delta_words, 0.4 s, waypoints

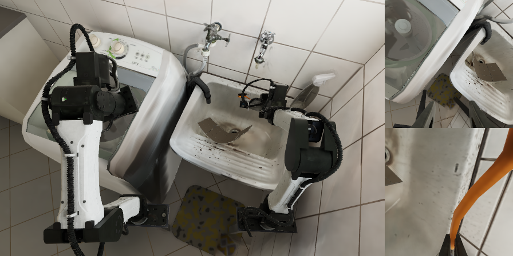R 308 782 551, 9 69 72, 5 -72 69, 5. L -194 512 354, 9 84 54, 94 -25 23, 39. Camera 1140, -1 88 48, 100 1 0

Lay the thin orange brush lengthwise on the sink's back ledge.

R right 50 up 2 away 22 tipnear 10 cw 8 tipright 8 close 5 L left 54 up 34 near 21 tipaway 13 ccw 4 tipleft 14 open 1
